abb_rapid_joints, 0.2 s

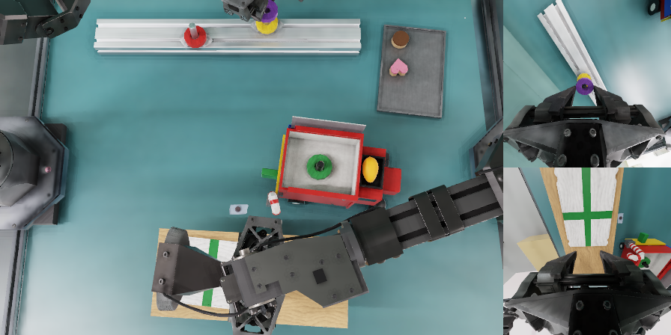R joints 20 31 -25 1 84 26, -176 6 134, 0 0 -100, 99 -11 0, 53. L joints 35 40 -31 -9 78 66, 285 1 91, -11 -12 -99, -87 49 3, 39. Camera -167 -9 796, 23 4 -97, 1 -100 -4
T_ROB_R: MoveAbsJ [20.3,31.0,-24.9,1.0,83.9,25.7], vmax, fine, tool0;
T_ROB_R: g_MoveTo 53.4;
T_ROB_L: MoveAbsJ [34.6,39.9,-31.1,-9.3,78.3,66.2], vmax, fine, tool0;
T_ROB_L: g_MoveTo 39.2;

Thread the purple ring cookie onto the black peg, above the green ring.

T_ROB_R: g_MoveTo 52.9;
T_ROB_L: MoveAbsJ [33.2,36.9,-36.4,-9.2,84.8,66.5], vmax, fine, tool0;
T_ROB_L: g_MoveTo 25.1;
